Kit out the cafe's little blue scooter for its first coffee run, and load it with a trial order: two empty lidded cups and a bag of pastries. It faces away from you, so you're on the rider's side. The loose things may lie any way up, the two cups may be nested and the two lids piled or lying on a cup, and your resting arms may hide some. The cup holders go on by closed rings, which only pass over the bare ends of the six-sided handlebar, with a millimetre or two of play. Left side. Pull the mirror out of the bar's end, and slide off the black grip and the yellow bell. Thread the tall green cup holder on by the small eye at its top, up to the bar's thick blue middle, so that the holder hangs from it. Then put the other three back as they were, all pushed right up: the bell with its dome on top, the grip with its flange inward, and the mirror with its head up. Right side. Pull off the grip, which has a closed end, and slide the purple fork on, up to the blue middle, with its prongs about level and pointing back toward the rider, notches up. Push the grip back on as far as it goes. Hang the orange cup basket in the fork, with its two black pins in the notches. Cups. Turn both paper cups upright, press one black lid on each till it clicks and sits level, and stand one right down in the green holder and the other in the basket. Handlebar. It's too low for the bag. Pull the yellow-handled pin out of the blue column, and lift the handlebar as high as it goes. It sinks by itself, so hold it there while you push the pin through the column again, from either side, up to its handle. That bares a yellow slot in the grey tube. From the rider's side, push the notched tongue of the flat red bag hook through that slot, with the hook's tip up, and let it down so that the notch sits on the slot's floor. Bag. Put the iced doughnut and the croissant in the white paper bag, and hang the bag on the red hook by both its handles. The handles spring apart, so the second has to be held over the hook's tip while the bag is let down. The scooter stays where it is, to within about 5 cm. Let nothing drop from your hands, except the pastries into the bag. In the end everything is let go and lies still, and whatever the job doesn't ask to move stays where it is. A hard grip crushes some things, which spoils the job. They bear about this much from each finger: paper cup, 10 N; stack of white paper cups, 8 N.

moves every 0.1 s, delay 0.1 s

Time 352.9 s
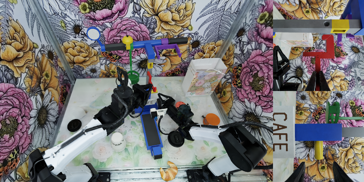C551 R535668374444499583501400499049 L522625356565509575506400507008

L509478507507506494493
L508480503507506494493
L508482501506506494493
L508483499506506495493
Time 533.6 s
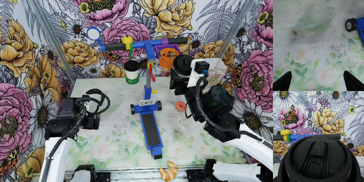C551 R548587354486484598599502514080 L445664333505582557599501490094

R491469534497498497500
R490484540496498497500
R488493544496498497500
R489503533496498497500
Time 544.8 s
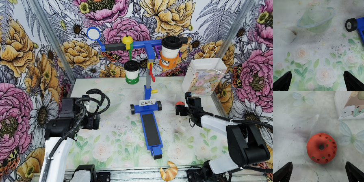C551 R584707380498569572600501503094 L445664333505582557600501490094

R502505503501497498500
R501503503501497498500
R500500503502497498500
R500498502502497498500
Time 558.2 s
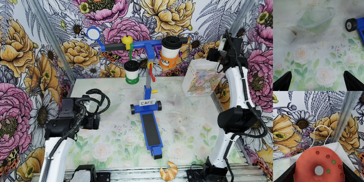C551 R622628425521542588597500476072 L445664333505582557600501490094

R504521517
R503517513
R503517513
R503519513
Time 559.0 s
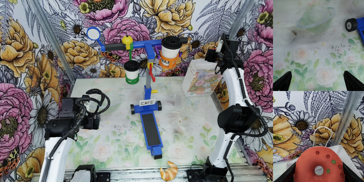C551 R622631429522538590597500476072 L445664333505582557600501490094

R504530514497500501500
R504530513497500501500
R504529512496500501500
R503528511496500501500
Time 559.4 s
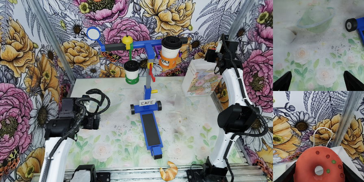C551 R623632430522538590597500476072 L445664333505582557600501490094

R503526510496499501500
R503525510496500501500
R503525510496500501500
R502523508496499501500
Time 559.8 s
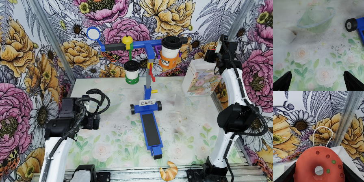C551 R623635432522539590597500476072 L445664333505582557600501490094

R501516505
R501506501
hold
R498497500
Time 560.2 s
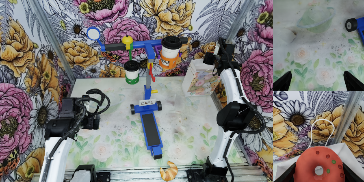C551 R624640433522542588597500476072 L445664333505582557600501490094

R498498500
R499498499
R499498499
R499498499
R499498499
R500498499
R499498499
R499498499
hold
R500498499
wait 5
R500498499501501500523
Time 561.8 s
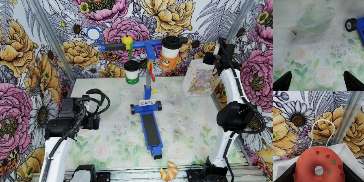C551 R624639433521541589597500477072 L445664333505582557600501490094

R500499499500500500523
R500498499501501500513
R500496499
R500496499
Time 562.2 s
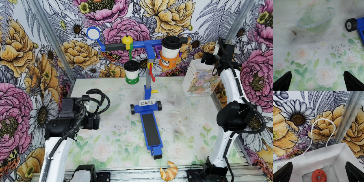C551 R624640433521542588597500477094 L445664333505582557600501490094

R501496499
R501495499
R500496499
R500497499
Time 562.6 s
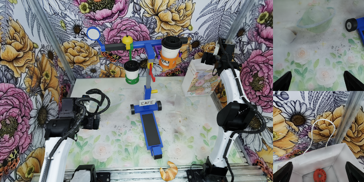C551 R624639433521541589597500477094 L445664333505582557600501490094

hold
R498485489
R495470479
R491458467498499500500
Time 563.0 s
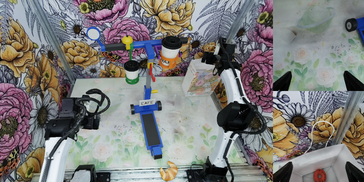C551 R624637431522541589597500476094 L445664333505582557600501490094

R487448459498498499500
R480463455495493496500
R473487454490489494500
R472509462486487493500
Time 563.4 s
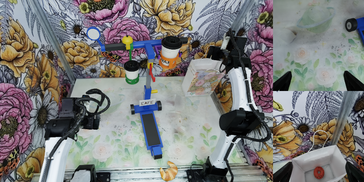C551 R621619418521537591598498478094 L445664333505582557600501490094

R469524468484484493500
R468531471483482492500
R468531472484483492500
R467525469487482492496
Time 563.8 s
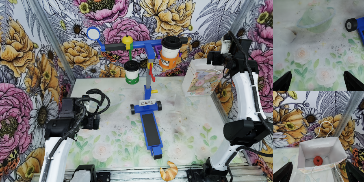C551 R613623407513546588599488492094 L445664333505582557600501490094

R466521467488482492500
R466522466489481492500
R465523467489481493500
R465528467488481493500
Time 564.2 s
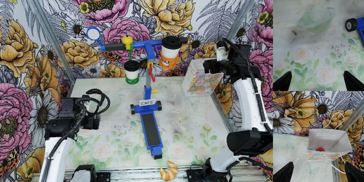C551 R605626396504551586598480507091 L445664333505582557600501490094

R465530467488481493500
R474525476490485495500
R475525476490485495500
R474526474491485495500
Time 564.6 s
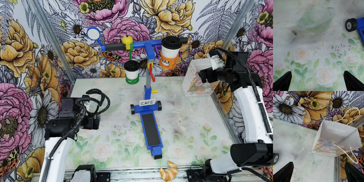C551 R598630387496556583594475522091 L445664333505582557600501490094

R468532468489483494500
R474526474490486496500
R475524475491485496495
R475528474491484496495
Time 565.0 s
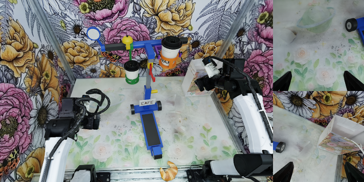C551 R591635378489560579590471534088 L445664333505582557600501490094

R470535467489482495500
R475528474490485496500
R476526474491485496500
R475529473491484496500
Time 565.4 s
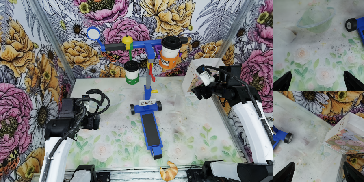C551 R585640370482564575583469546086 L445664333505582557600501490094

R471536466489482495500
R477528474491485496500
R479526474491485496500
R478529472491484496500
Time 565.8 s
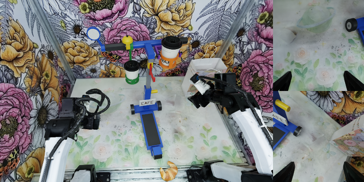C551 R579647362476568570575467558086 L445664333505582557600501490094

R474536466489482495500
R473538462489480495495
R474536462489480495495
R476535464489481495500
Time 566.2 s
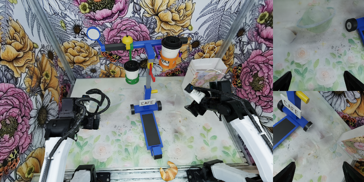C551 R572655351469572562563466570082 L445664333505582557600501490094

R476535463489480494500
R477537462489479494500
R479535463489480494500
R480535462489480494500
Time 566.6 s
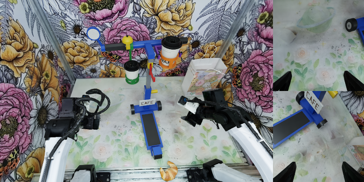C551 R565663341463577552547467582082 L445664333505582557600501490094

R480535461489480494500
R483533463489481495500
R485534462488480494495
R485534461488479494495
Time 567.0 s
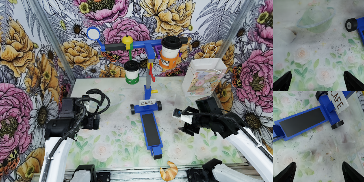C551 R560671332459581542530468590079 L445664333505582557600501490094

R486531463489481494500
R487532460489480494500
R488532458489479494500
R491529462489482494500
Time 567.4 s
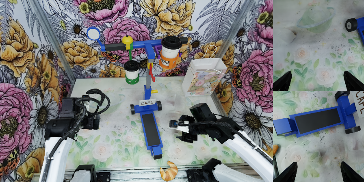C551 R556679322456584531511471595077 L445664333505582557600501490094

R492529461489481493500
R492530459489479493500
R495527462489482493500
R497527460489480493500
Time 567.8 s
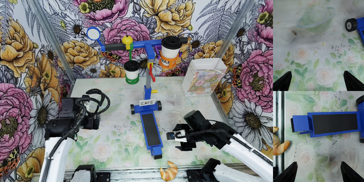C551 R553687313456588519492475597077 L445664333505582557600501490094

R497527458489479492500
R499524463489482493500
R500526460489481492495
R502526458488479491495
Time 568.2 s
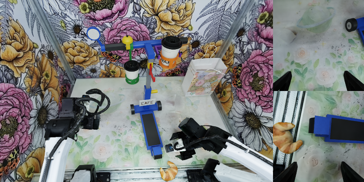C551 R551692305457590509475479595075 L445664333505582557600501490094

R503523462489482492500
R505522464489483492500
R506520466490483492500
R507521464490482491500
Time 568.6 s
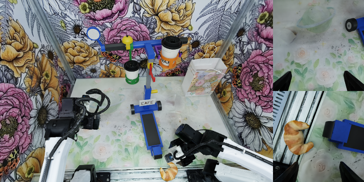C551 R551698296461592498458484589073 L445664333505582557600501490094

R507516472491487492500
R507514475491489493500
R507513476491490493500
R508514476491490493500
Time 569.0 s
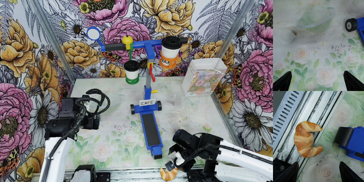C551 R551701290465593492448487584073 L445664333505582557600501490094

R508513477491491493500
R508511479492491493500
R507510480492491493500
R508510480492492493500
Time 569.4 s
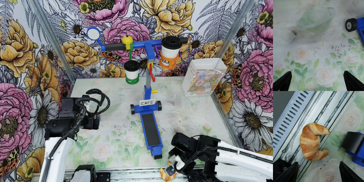C551 R551703287467594488442490581073 L445664333505582557600501490094

R509511480492492493500
R509509482492494493500
R509508485493495494500
R508506487493496494500
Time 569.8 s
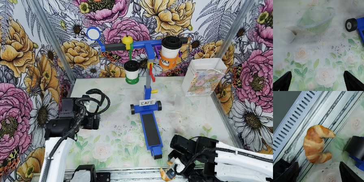C551 R552704285469594486439491579073 L445664333505582557600501490094

R508506487493497494500
R509506487493497494500
R509505488493497494500
R509505489494498494500
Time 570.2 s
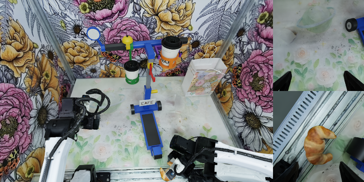C551 R552704284470594485438493578073 L445664333505582557600501490094

R508503492496498495500
R506502495497499497500
R504501498
hold
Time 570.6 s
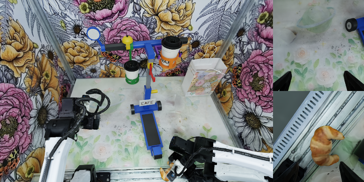C551 R553705282474594480436499577073 L445664333505582557600501490094

hold
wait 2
R496511499501499501500
R493520498502497501500
R491524498503497501500
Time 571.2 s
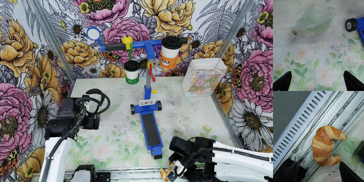C551 R555708281476595478435501576072 L445664333505582557600501490094

R486519500503498503500
R484514503504500504500
R485512504504502504500
R487511504504502504500
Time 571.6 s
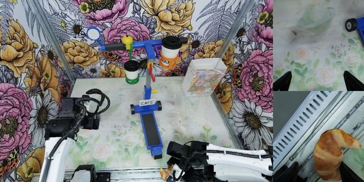C551 R553714279477595477432501573072 L445664333505582557600501490094

R490510504503503503500
R491507504503503502500
R492506504503502502500
R492507503503502502500
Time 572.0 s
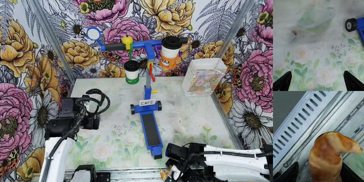C551 R552717279476594478432500573072 L445664333505582557600501490094

R493508503503502502500
R493506504503502501500
R493502505503503501500
R494500505503503501500
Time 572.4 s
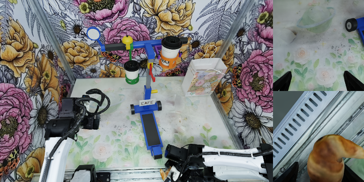C551 R551719279476594478432500573072 L445664333505582557600501490094

R495499505503502502500
R495499504503502502500
R495499504503502502500
R496499504502502501500
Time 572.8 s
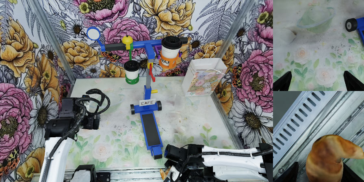C551 R551719279475595479432499574072 L445664333505582557600501490094

R497499503
R498499502
R498499501
hold
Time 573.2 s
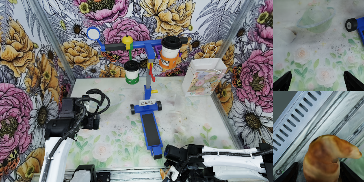C551 R550719280475595481434497575072 L445664333505582557600501490094

hold
hold
R499499500500499501495
R499499500500499501495
R499499500500499501495
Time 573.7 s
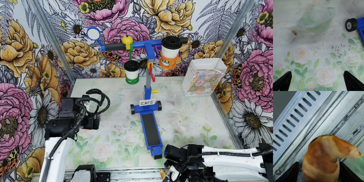C551 R550719280474595481434497575068 L445664333505582557600501490094

R499499500500500500495
R499499500500500500495
R499500500500500500495
R499499500500499501495
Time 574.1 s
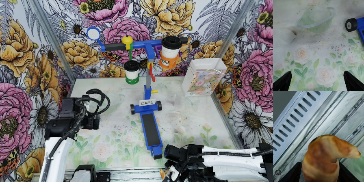C551 R550719280474595481434497575061 L445664333505582557600501490094

R499499500500499500495
R500500500500500500495
R500500500500500500495
R500500500500500500495
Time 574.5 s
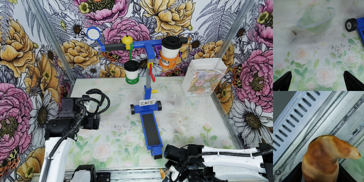C551 R550719280474595481434497575054 L445664333505582557600501490094

R500500500500500500495
R500500500500500500495
R500500500500500500495
R500500500500500500495
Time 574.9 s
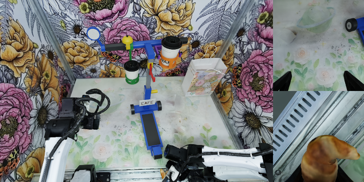C551 R550719280474595481434497575047 L445664333505582557600501490094

R500500500500500500495
R500500500500500500495
R500500500500500500495
R500500500500500500495
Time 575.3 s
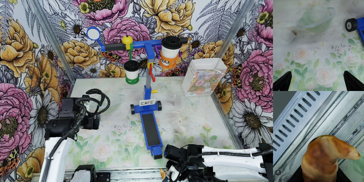C551 R550719280474595481434497575045 L445664333505582557600501490094

R500492500500500500508
R500484500
R500474500
R502468499
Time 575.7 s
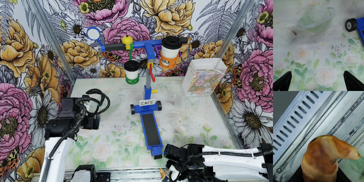C551 R548715280472594481434495575045 L445664333505582557600501490094

R506478498
R509490497499500496500
R511500496498500495500
R509502497499500496500
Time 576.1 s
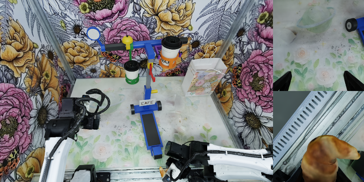C551 R548709280472594481434495575045 L445664333505582557600501490094

R506501498
R505501498
R504501499
R502500499
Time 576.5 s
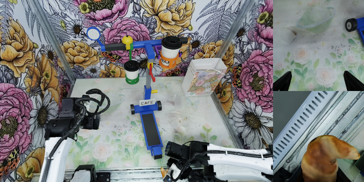C551 R549709280474595481434497575045 L445664333505582557600501490094

hold
hold
hold
hold
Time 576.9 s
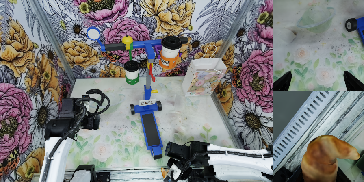C551 R550709280474595481433497575045 L445664333505582557600501490094

R499486515501508502500
R497471530502515505500
R496457542504521507500
R496452544504522507500
R503455541504522505500
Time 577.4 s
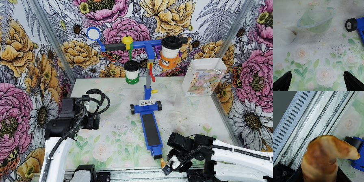C551 R547698291464593490450489586045 L445664333505582557600501490094

R509459539503522503500
R514460538502523503500
R515459538502524503500
R517459537502525503500
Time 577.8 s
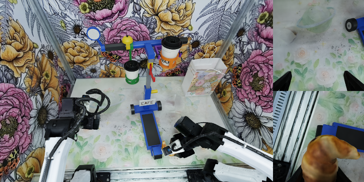C551 R549684305458591505473483595045 L445664333505582557600501490094

R518461536502525503500
R519464536501525502500
R520465536501525502500
R520466537501525502500
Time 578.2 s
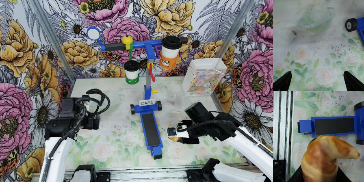C551 R553671316457588518496478598045 L445664333505582557600501490094

R520466537502525503500
R520468539502526503500
R520469541502526504500
R520470543502526504500
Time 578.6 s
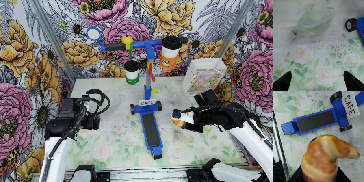C551 R560658330461586533525475594045 L445664333505582557600501490094

R521471545503527505500
R520474544503525505500
R519477543504524505500
R516482537503519504500
